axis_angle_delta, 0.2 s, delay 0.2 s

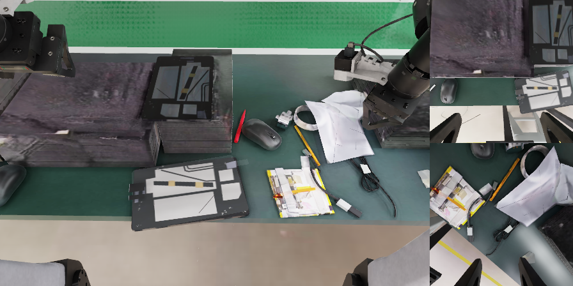R 309 -293 202, 21 5 -98, 77 -63 14, 44. L 272 272 325, 50 -2 -87, 0 -100 2, 92. Camera -76 -1 567, 65 1 -76, 2 -100 0

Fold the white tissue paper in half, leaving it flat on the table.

right position: 3.9 -1.4 -10.9; rotation: -0.31 0.16 0.94 51.7; gripper: 3.0
